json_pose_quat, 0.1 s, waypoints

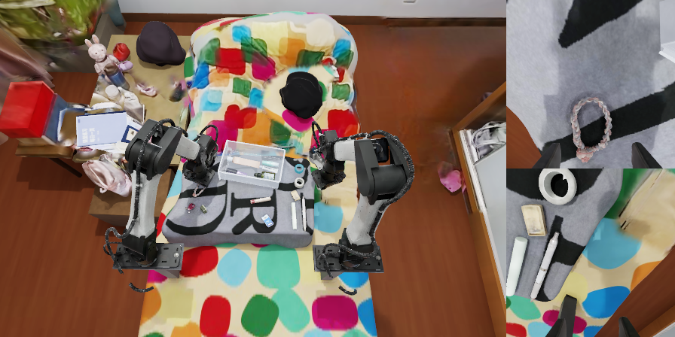R 271 -272 133, -1 0 -100, 42 -91 -1, 38. L 317 194 51, 2 5 -100, -41 -91 -5, 50. Camera -188 -24 1132, 47 1 -88, 1 -100 -1
{"right": {"position": [0.271, -0.272, 0.133], "rotation": [0.001, -0.977, -0.213, 0.006], "gripper": 0.038}, "left": {"position": [0.317, 0.194, 0.051], "rotation": [0.027, -0.978, 0.208, -0.005], "gripper": 0.050}}

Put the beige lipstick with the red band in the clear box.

{"right": {"position": [0.272, -0.271, 0.132], "rotation": [0.003, -0.977, -0.214, 0.008], "gripper": 0.039}, "left": {"position": [0.288, 0.104, 0.091], "rotation": [0.036, -0.925, 0.379, 0.003], "gripper": 0.051}}
